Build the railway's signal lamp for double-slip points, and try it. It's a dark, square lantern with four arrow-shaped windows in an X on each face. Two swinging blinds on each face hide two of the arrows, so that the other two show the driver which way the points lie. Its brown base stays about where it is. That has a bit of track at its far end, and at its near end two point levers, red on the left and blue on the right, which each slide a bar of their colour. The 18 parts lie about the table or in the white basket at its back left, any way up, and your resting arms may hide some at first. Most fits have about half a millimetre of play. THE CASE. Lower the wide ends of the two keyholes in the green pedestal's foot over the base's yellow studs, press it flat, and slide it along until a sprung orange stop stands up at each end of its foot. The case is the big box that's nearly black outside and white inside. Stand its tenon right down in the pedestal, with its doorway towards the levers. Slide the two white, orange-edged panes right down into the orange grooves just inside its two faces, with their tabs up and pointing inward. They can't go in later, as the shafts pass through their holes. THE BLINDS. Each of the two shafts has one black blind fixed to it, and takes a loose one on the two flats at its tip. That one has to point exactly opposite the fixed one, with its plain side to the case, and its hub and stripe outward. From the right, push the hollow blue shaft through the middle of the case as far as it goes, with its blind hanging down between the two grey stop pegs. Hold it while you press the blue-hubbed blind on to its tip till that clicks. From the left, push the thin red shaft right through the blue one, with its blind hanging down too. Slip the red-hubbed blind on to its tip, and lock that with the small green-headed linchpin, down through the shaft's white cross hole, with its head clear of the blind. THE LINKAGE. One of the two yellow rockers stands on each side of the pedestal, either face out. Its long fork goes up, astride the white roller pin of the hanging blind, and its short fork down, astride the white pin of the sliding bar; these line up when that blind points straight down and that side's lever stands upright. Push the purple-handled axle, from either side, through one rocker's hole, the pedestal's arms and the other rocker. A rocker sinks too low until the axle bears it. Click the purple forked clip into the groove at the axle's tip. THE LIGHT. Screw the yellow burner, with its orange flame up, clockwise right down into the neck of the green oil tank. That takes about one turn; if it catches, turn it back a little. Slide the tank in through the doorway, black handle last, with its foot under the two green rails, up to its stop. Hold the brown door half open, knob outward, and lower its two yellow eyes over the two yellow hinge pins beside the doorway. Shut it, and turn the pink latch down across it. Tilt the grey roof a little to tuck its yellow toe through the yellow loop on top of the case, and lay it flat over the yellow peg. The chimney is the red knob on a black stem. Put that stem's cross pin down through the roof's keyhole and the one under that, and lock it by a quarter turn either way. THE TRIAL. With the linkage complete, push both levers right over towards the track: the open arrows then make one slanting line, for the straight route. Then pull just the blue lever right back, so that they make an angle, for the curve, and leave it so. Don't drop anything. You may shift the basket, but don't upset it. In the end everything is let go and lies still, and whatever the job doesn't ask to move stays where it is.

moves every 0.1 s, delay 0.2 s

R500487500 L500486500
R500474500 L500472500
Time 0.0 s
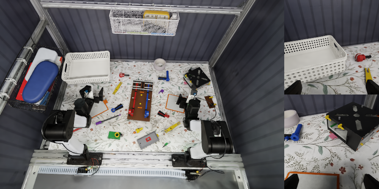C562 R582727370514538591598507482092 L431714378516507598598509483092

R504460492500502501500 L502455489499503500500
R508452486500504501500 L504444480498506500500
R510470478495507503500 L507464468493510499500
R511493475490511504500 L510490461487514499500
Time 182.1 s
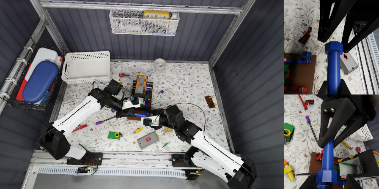C562 R510695323420544541510442581045 L497699324573566482492482402017

R501510499
R501510499
R501509499
R500504499
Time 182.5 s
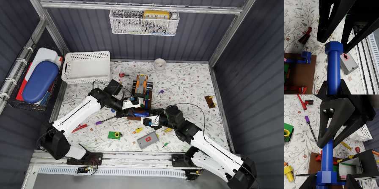C562 R510697323420544541510442581045 L497699324573566482492482402017

hold
hold
hold
R500500500500500500482
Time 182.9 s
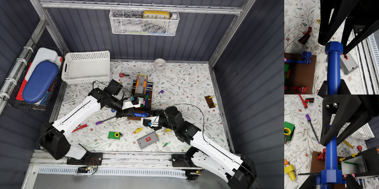C562 R510698323421545542511443582045 L497699324573566482492482402017

R500500500500499500482
R500500500500499500489
hold
hold
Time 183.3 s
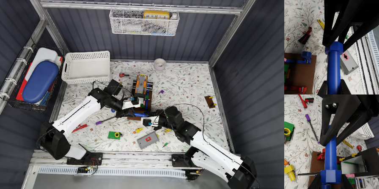C562 R510698323421545542511443581027 L497699324573566482492482402017

hold
R500500499500499500473
R500500499500499500473
R499500499500499500475
R499500498500499500475
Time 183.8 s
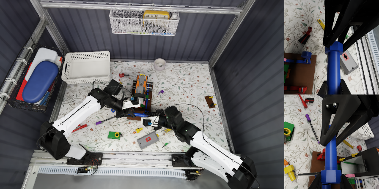C562 R510698323421545542511443582026 L497699324573566482492482402017

R499500498500499500475
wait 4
L500500500500500500519
L500500500500500500520
L500500500500500500517
hold
R501500502
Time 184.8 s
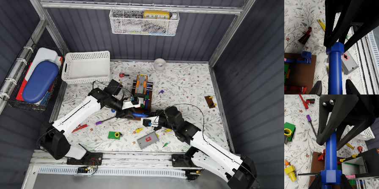C562 R509698322420545540510443582026 L497699324573566482492482402036

R501500502
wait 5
L494494501
L488489502
L483484503
L481482501
L480482498
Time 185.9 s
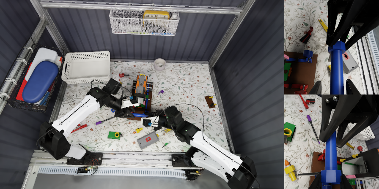C562 R509698323420545541510443582026 L494695326574566484494482402036

L479483496
L485490494498502501500
L491496492498503501500
L496501491498503501500
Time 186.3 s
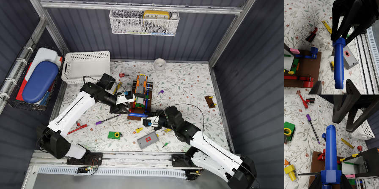C562 R509698323421545541510443582026 L489690328574565485494483402036

L498500494
L499500496
L499500496
L499500497
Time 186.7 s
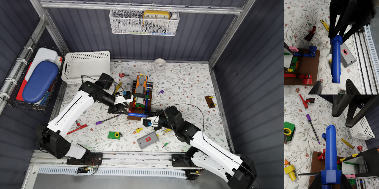C562 R509698323421545541510443582026 L488690326573566483493482402036

hold
hold
hold
hold
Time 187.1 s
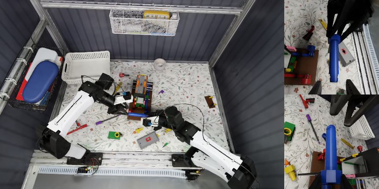C562 R509698323421545541510443582026 L488691326573566482492482402036

hold
R512499509501500498490 L493498502500498500500
R524498518502500497490 L486498504501497499500
R531496522503499496490 L481497506501496499500
R531493519504496497490 L479498505503492497500
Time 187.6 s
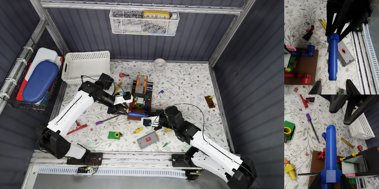C562 R515699327424547545512443581026 L486691327574566483495481402036

R528493515504493497490 L478499502505489496500
R525495513503492497490 L479501500506488495500
R523498514503491498490 L480501503507486495500
R522500516503490499490 L482502508507485494500
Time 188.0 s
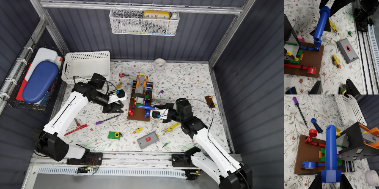C562 R526698336427549549513440579026 L479691328576564492503485401036

R521501516503491500490 L483503509506485495500
R518503519504491501490 L482503511507485494500
R515504521505491501490 L481502512507484494500
R512504522505492502490 L482503511507485494500
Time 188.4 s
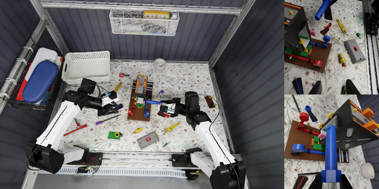C562 R537700345428550548510439579026 L472692330580560510519490402036

R509505526507493503490 L482502511507484494500
R507505530509494504490 L481502511507484494500
R506504530509494504490 L482502511507485494500
R503505534510495504490 L479502512508483494500
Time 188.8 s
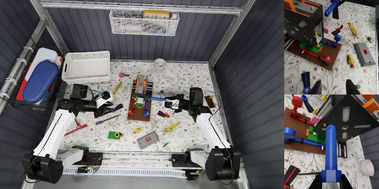C562 R542707354427550547509438578026 L465693333580555526534494406036

R500505537511496504490 L476502513509481493500
R497501528510496504490 L481501511507485494500
R486496518508496503490 L480500513508484494500
R475489511507496503490 L477500514509482494500
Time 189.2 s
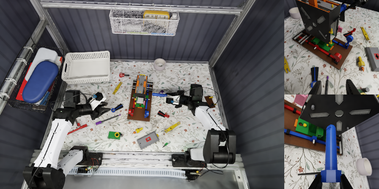C562 R544712364427547549509435575026 L458694335577548542549497413036

R478488507505497503490 L471504514510478493500
R485493505502498503490 L468501515511477493500
R496496504 L478498514509484495500
R499497503 L479497515509485495500
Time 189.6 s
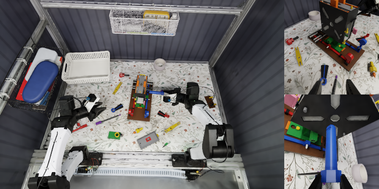C562 R539710365424543549507431572026 L450697337570540560565498424036

R499498503 L480498514508485495500
R499498502 L478501511508484495500
R499498502 L483498510507487497500
L484496510507489498500
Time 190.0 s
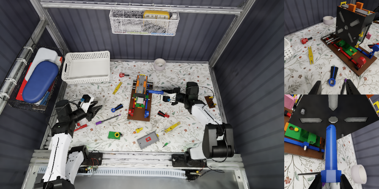C562 R539710366424543549508431572026 L446698340564533569574498433036

L484497510506489499500
L483500509505488499500
L484501508505488499500
L484501508505488499500
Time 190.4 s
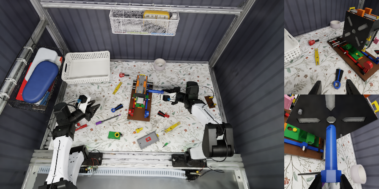C562 R539709366424542550508431572026 L443697341560529575578498438036

L483501509505488499500
L485500508505489500500
L488499507504491500500
L490498506504493501500
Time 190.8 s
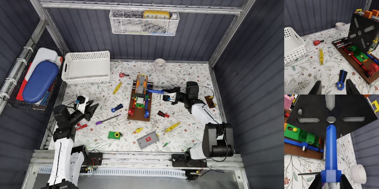C562 R539709366424542550508431572026 L440698342556527579582497443036

L491498506503494501500
L492500505503495501500
L493500504502495501500
L494500503502495501500
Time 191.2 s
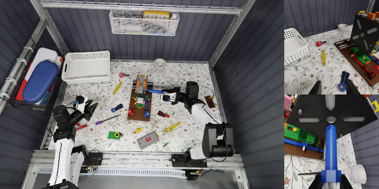C562 R539709366424542549508431572026 L440697343554526580583498444036

L495500503501497501500
L497499502
hold
hold
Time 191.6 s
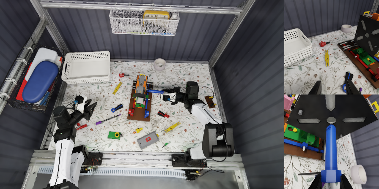C562 R539709366424542549508431572026 L438697344551524582585500447036

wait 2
R498500500501501499490
R497500500502501499490
R496500501
R495500500
R496502500
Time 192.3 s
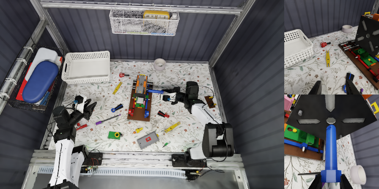C562 R538709366424541549508430571026 L438697344551524583585500448036

R497503501
R497503501
R497504501
R498504501
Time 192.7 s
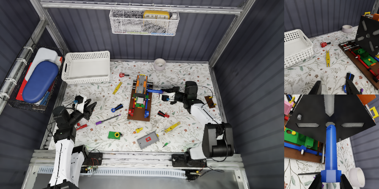C562 R536708366423541549508430571026 L438697344551524583585500448036

R500504501
R501505501500503499490
R501505501
R501505500
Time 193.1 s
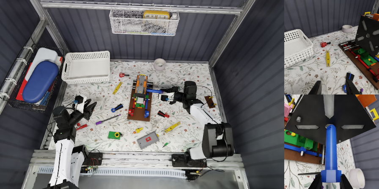C562 R535708367423541550508429570026 L438697344551525583585500448036

R501505498
R501504498
R500502499
hold
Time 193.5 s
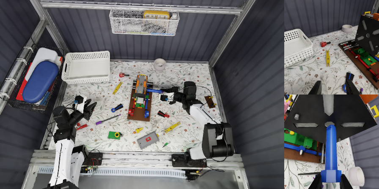C562 R536709367425542551509430571026 L438697344551525582585500448036

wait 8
R499499499
R497499499
R496499500
R495499500
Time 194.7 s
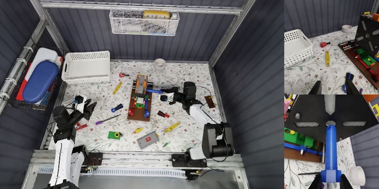C562 R535709367425542551509430571026 L438697344551524582585500447036

R495499502
R495499502
R494500502
R494501502
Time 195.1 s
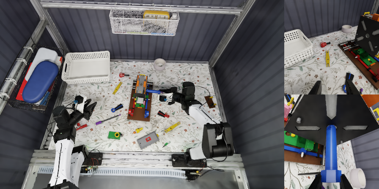C562 R534709366424541550509429570026 L438697344551524582585500447036

R496501502
R498501502
R499501502
R499501502
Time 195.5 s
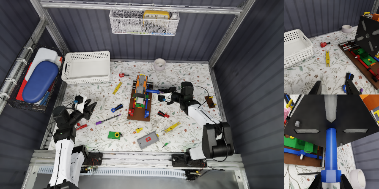C562 R532709366424541551509429570026 L438697344551524582585500447036

R499501502
R500501502
hold
hold
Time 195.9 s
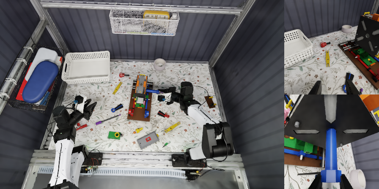C562 R532709367424541551509429570026 L438697344551524582585500447036

hold
R498500501
R495500501
R494500501
R492500502
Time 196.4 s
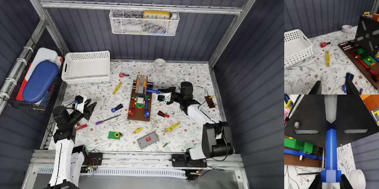C562 R531709367424541551509429570026 L438697344551524582585500447036

R492500502
R492500502
R492500502
R492500502
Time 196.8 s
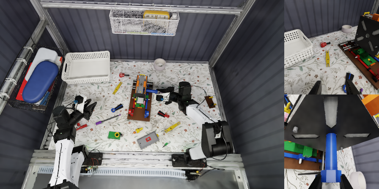C562 R529709367424541551509429570026 L438697344551524582585500447036

R493500502
R493500502
R492500502
R493500502
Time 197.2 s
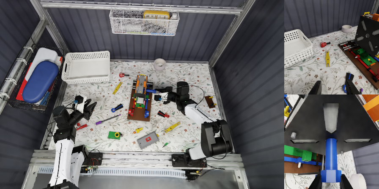C562 R527709367424541551509429570026 L438697344551524582585500447036

R493500502
R492500502
R493500502
R492500502
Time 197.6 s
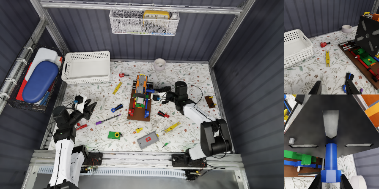C562 R524709368424541551509429570026 L438697344551524582585500447036

R492500502
R493500502
R492500502
R492500502
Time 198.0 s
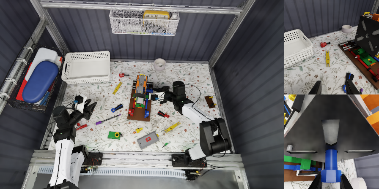C562 R522709368424541551509429570026 L438697344551524582585500447036

R493500502
R493500502
R492500502
R492500502
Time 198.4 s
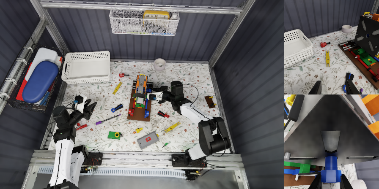C562 R519709368424541551509429570027 L438697344551524582585500447036

R492500502
R492500502
R493501502
R494500501
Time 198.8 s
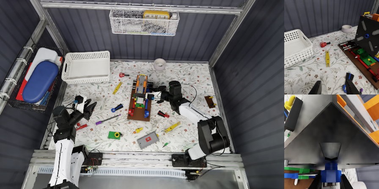C562 R517709369424541551509429570027 L438697344551524582585500447036

R496499500499500500490
R496499500500499500490
R496498499
R496498499
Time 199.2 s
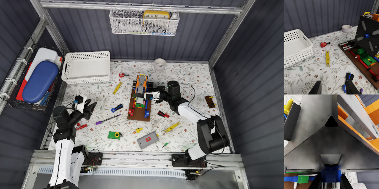C562 R516709369424541551509429570027 L438697344551524582585500447036

R497498499
R497498499
R497498499
R497498499
R498498499
R498498499
R498499499
R499498500
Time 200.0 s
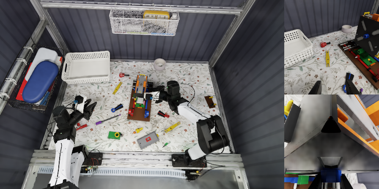C562 R515709369424541551508429570027 L438697344551524582585500447036

R499499499
R499499499
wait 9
R500500500
hold
R500501500500500500490
hold
hold
hold
hold
L506507501495494499500
L511514501489488499500
L514520502484482499506
L508524503481476498506
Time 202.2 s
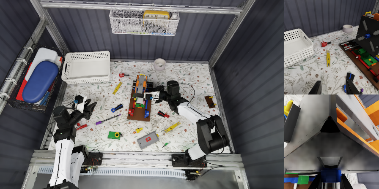C562 R515709369424541550508429570027 L442698343550528582586498449037

L499526505479471499507
L495526506479468499500
L494526506479468500500
L493527504480467500500
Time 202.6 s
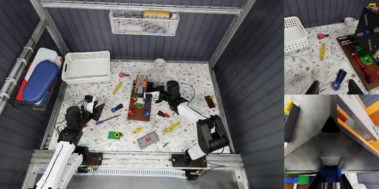C562 R515709369424541550508429570027 L449703343537542583593490464045

L493525503481467500500
L494524502481468500500
L495522501482468501500
L496522500482469501500
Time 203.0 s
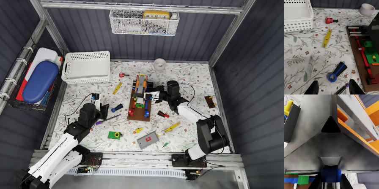C562 R515709369424541550508429570026 L453711344518560578598486489045

L497522497483470501500
L497522496483471501500
L498524494483472502500
L499524493482473503500
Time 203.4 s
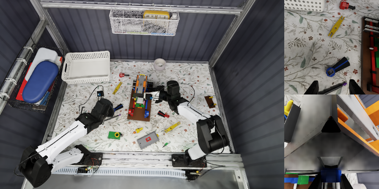C562 R515709369424541550508429570026 L457715346503572569598485512045

L499525491481474504500
L499524490481474504500
L497525488481474504500
L496524487481476505500
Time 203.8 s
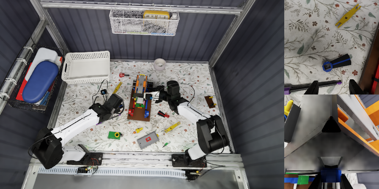C562 R515709369424541551508429570026 L461721347489584554593489536045

L494519485485482505500
L492518485489488505500
L490516485492493505500
L491516489493496505500
